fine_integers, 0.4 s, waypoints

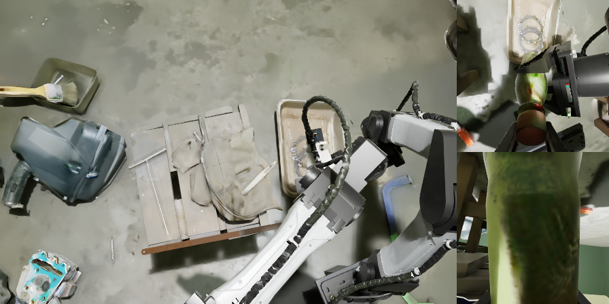R 227 -241 272, -2 79 -62, -99 -11 -10, 55. L 212 -223 373, 13 -28 -95, -24 -94 24, 29. Camera 160 10 1094, 26 -11 -96, -37 -93 1
22710,-24108,27174,-17894,15344,7758,5544,21208,-22322,37280,28453,-3195,2416,2946

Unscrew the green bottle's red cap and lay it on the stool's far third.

22662,-24033,27273,-17830,15349,7823,1494,20957,-21729,39716,28453,-2958,2308,0
